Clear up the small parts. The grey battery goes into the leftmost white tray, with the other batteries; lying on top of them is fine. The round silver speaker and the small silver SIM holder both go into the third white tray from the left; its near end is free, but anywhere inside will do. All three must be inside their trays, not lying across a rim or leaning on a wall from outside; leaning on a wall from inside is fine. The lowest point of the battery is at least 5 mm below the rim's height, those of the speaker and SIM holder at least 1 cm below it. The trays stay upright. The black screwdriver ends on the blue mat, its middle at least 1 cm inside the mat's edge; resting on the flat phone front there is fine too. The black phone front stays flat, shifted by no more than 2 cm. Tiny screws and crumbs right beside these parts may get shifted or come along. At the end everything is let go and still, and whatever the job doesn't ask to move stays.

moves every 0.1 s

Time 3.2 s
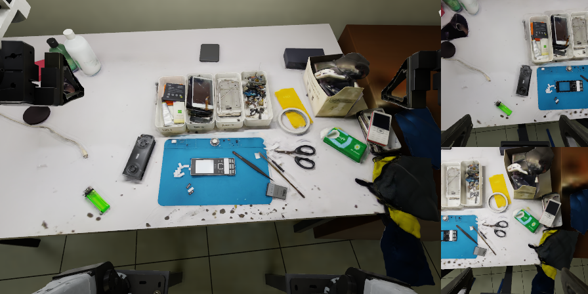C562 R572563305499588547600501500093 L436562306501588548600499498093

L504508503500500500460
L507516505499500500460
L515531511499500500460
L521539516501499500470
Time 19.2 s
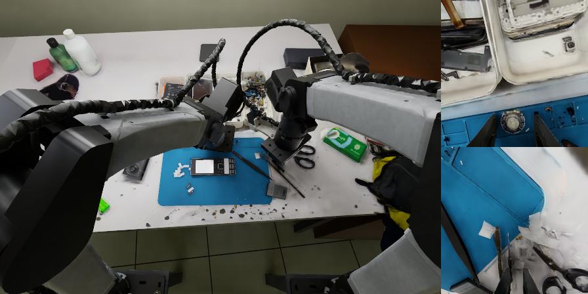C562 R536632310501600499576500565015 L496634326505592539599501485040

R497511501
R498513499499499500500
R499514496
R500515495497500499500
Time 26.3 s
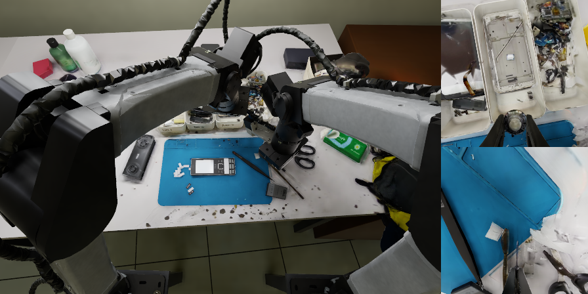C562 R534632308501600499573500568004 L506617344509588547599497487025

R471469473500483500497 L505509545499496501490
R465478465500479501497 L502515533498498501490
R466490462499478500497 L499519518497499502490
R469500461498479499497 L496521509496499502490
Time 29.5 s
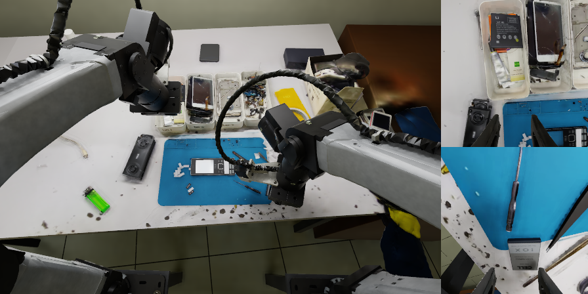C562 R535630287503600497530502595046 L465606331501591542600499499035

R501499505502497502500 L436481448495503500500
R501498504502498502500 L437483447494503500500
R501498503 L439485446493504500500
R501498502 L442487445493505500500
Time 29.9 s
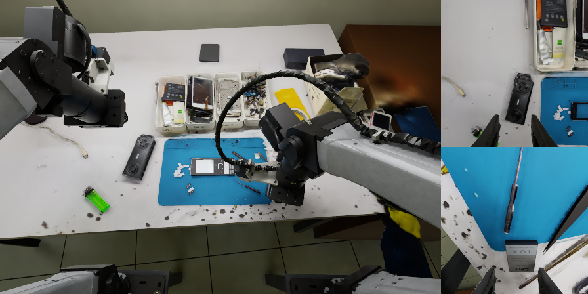C562 R535630287502600498527501596046 L440599318498592538600501504035

R501498501 L454490451494506500500
R502498501 L465493457494507499500
R502498501 L486497471496508498500
R502498501 L499499483498507498500
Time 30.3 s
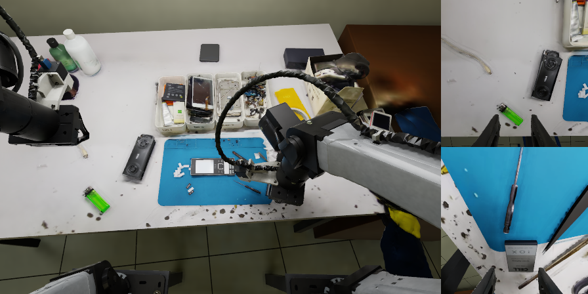C562 R535630287502600498527501596046 L427597307497595531600502504035

R502498501 L507497492501506498500
R502498501 L507496496502504498500
R501498500 L506495497503503498500
L506495497503503498500
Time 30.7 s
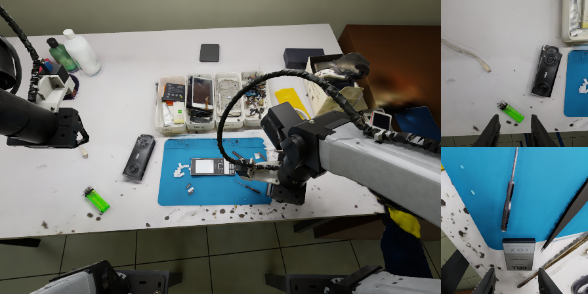C562 R535630288502600499527501596046 L427597306499595530600501501035

L506495498503502498500
L506495498503502499500
L506495498503502499500
L505495498503501499500
L505495497503501499500
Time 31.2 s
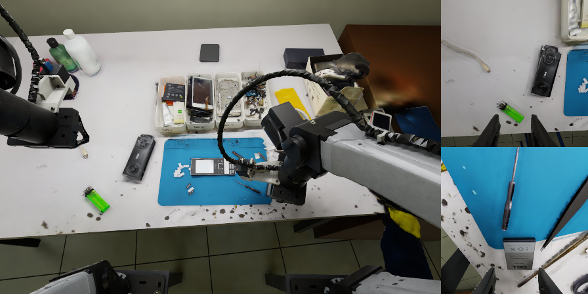C562 R535630288501600499527501596046 L427597306499595530600501500035

L505495498503501499500
L505495498503501499500
L505495497503501499500
L505495498503501499500
L505495498503501499500
L505495497503501499500
L504495498503501499500
L505495498503501499500
L505495498503501499500
L505495498503501499500
L504495497503501499500
L505495497503501499500
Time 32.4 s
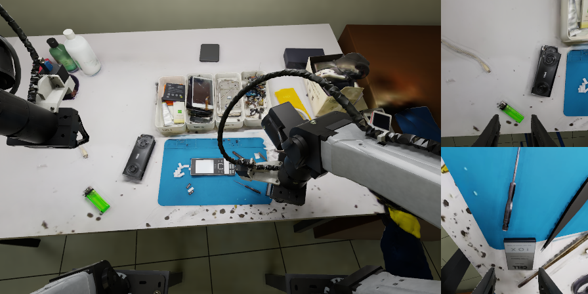C562 R535630288501600499527501596046 L427597306499595531600501500035

L505496498502501499500
L504498498
L504499498
L504499498
R500502502 L504499499
R500505504500499499500 L504499499
R500507506 L504499499
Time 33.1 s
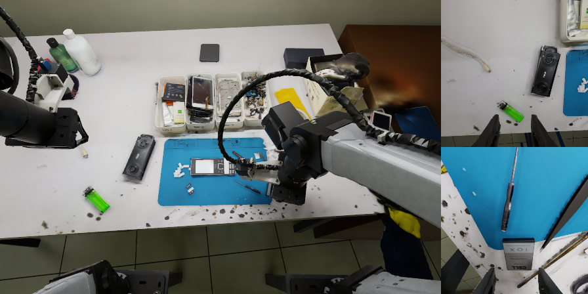C562 R535630288500600500527500596046 L427596306498595531600501500035

R500509506500497499500 L504499499
R500512505 L504499499
R500513503 L504499499
R501513501 L503499499
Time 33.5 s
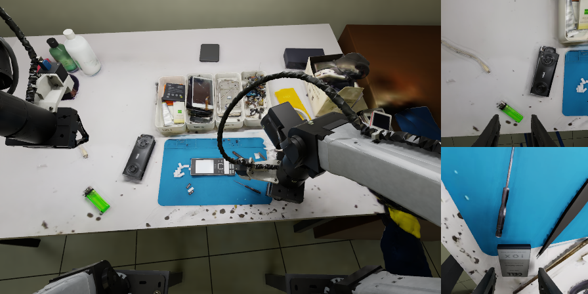C562 R535632289500600500525500597046 L428596306499595532600501500035

R502513499497500498500 L503500499
R502513499496500497500 L502501499
R502513498496500497500 L501502499
R502512497495500497500 L501502498
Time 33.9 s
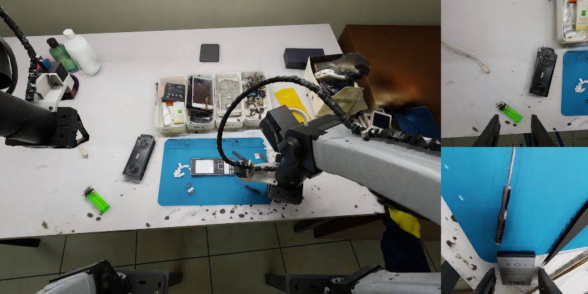C562 R535634289501600498525502597046 L428596306500594533600501500035

R503512497496500497500 L501502498
R503512496495500497500 L501502498
R500500500500500500500 L501502499
L501502499
R500500500 L501502499
L500502499
R500500500500500500460 L500502499
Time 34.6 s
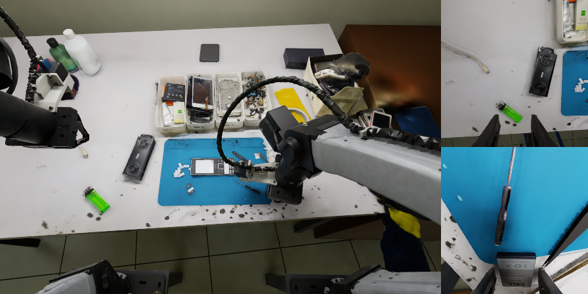C562 R535635289501600497525502597039 L428596306500594533600501500035

R500500500500500500460 L500502499
R500500500500500500469 L500502499
R500500500500500500469 L500502499
R500500500500500500469 L500502499
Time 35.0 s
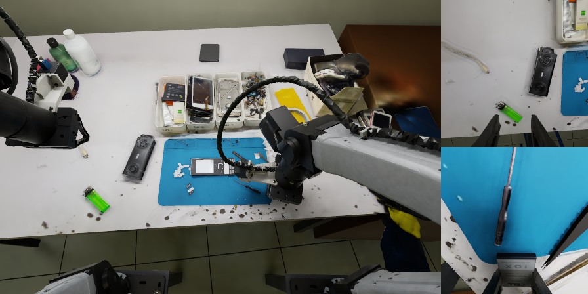C562 R535635289501600497525502597032 L428596305500595533600500500035

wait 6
R500490500
R500480500
R488465507502505502490
R475453516504510504490
R457460526506518507490
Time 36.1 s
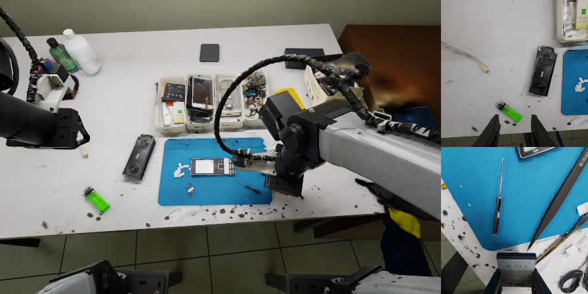C562 R531625293498600503530498595032 L428596305500595532600500499035

R446473528507523509490
R440487529506528510490
R438496533506531511490
R435495540509532512490
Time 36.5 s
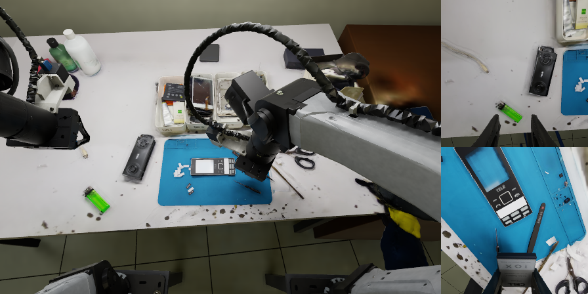C562 R514619301491599511550495586032 L428596305500595532600500499035

R432491545512533514490
R431489549514534514490
R432489550514534514490
R433490551514534513490
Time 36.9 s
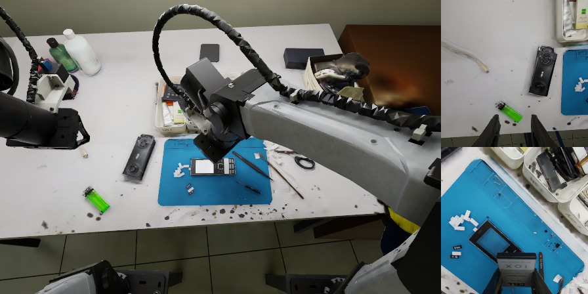C562 R494617313484596524573495568032 L428596305500595532600500499035

R434490551515534513490
R438491554515534513490
R443492556515535514490
R453495563515534513490
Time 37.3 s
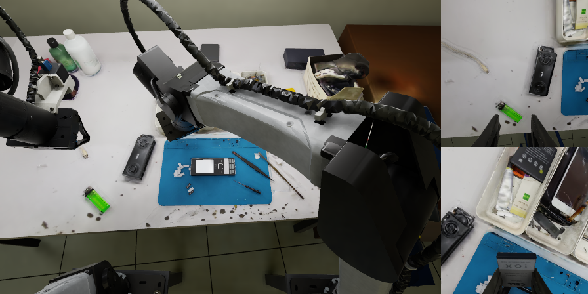C562 R475615327482590540590498544032 L428596305500595532600500499035

R461498567515534513490
R473509556512528509490
R482518543509522505490
R493529525504515500490
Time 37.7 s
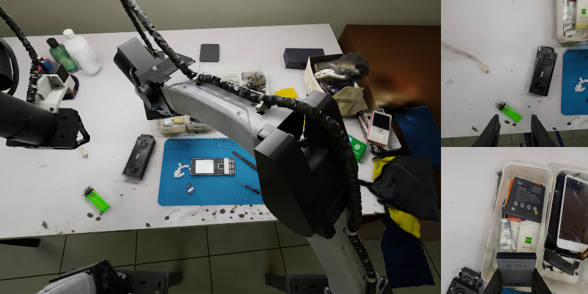C562 R466618341486585551598502522032 L428596305500595532600500499035

R497533515501510498490
R499532509500507497490
R499529507500505497490
R497518507502504498490
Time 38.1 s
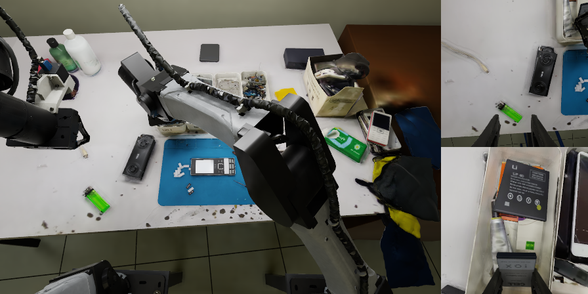C562 R466627342491587548598500518032 L428596305500595532600500499035

R497510508503503499490
R496504508504503499514
R496503508504503500510
R496503508504503500509
